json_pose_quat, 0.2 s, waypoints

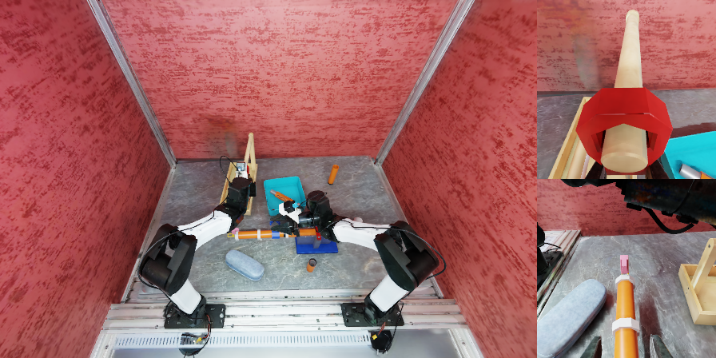R 273 28 158, -1 97 -24, 100 1 -1, 36. L 466 145 201, 96 -4 -26, -4 -100 1, 27. Camera -116 51 888, 64 0 -77, -1 -100 0
{"right": {"position": [0.273, 0.028, 0.158], "rotation": [0.439, -0.558, -0.557, -0.430], "gripper": 0.036}, "left": {"position": [0.466, 0.145, 0.201], "rotation": [0.016, 0.795, -0.010, 0.607], "gripper": 0.027}}

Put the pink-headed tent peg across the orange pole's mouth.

{"left": {"position": [0.478, 0.142, 0.200], "rotation": [0.019, 0.796, -0.017, 0.605], "gripper": 0.000}}
